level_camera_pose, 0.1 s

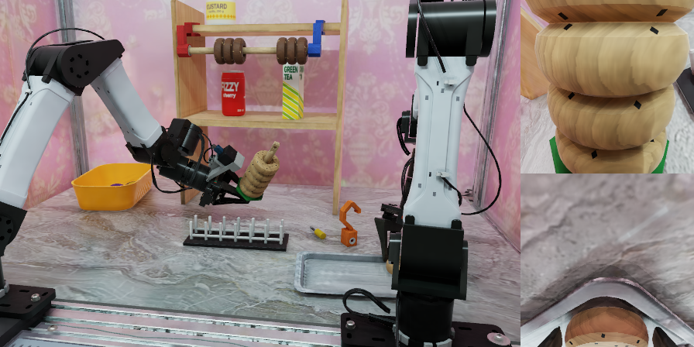R 248 335 696, -21 96 -18, 65 0 -76, 64. L -33 293 937, 92 40 3, -19 51 -84, 20. Camera 358, 0 25 97, 100 0 0
R562584424479596482565500424064 L492573484592540503481551416020

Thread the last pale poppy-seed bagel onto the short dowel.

R562584424479596482565500424061 L492573484592540503481551416008
